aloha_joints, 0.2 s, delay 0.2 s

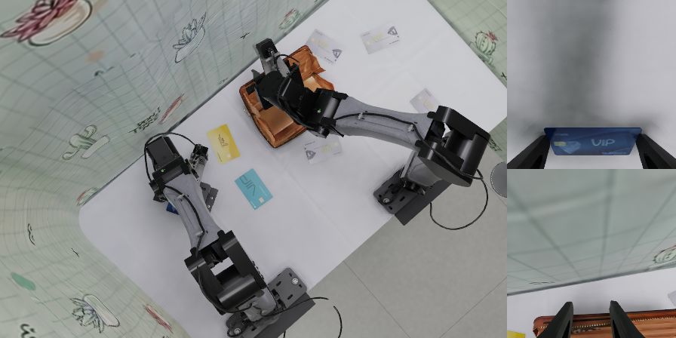R joints 25 92 54 -6 24 26, 410 -109 118, 77 -9 -64, -16 -98 -7, 38. L joints -8 109 70 -57 -6 50, 308 211 14, -9 14 -99, -85 -52 1, 85. Camera 173 115 1280, 7 -5 -100, -65 -76 0
[-0.145, 1.907, 1.230, -0.994, -0.110, 0.869, 0.93, 0.433, 1.599, 0.946, -0.101, 0.420, 0.448, 0.41]

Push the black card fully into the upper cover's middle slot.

[-0.145, 1.907, 1.230, -0.994, -0.110, 0.869, 0.86, 0.436, 1.602, 0.919, -0.060, 0.376, 0.417, 0.29]
